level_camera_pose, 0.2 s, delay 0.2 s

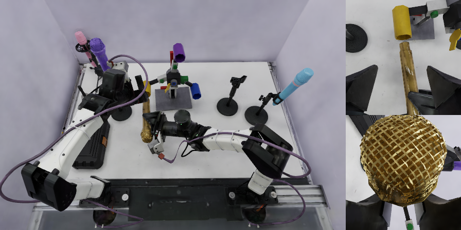R -118 743 423, -96 18 19, -16 -98 14, 34. L -157 688 495, 21 63 75, 95 -32 1, 89. Camera 948, -1 86 51, 100 1 0
R470686356404518519484402514034 L461672374521563575595468501089

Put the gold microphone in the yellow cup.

R471686358404519519484402515000 L461672374521563575595468501090
